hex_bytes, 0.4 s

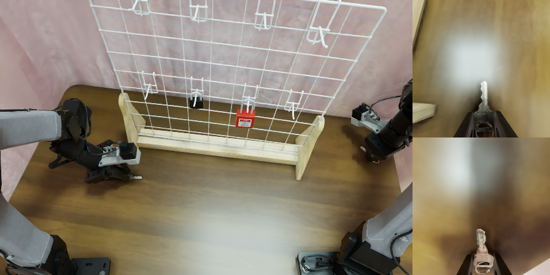R 462 706 379, 0 100 0, 88 0 48, 24. L -213 699 315, 57 82 -6, -2 -6 -100, 24. Camera 720, 0 85 52, 100 0 0

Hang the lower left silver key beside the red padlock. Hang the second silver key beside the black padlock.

800800800800800800CF89F78096D284E65FAD2CF1
